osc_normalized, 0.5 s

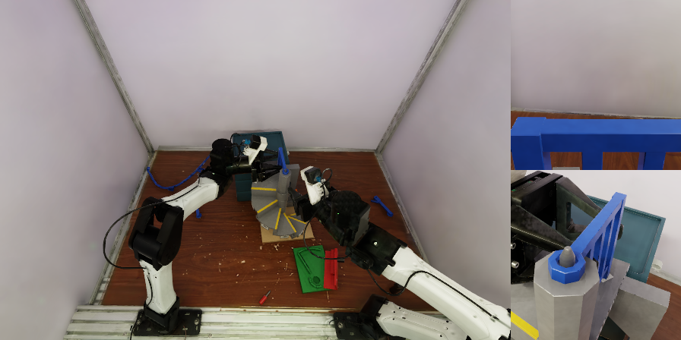R 297 -87 319, 87 44 -24, 47 -87 12, 56. L 411 -29 297, 11 -99 2, -99 -11 0, 57. Camera -110 35 874, 64 1 -77, 2 -100 0

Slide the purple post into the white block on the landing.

[0.000, 0.000, 0.000, 0.000, 0.000, 0.000, -0.14, 0.001, 0.000, -0.004, 0.000, 0.000, 0.000, -0.14]
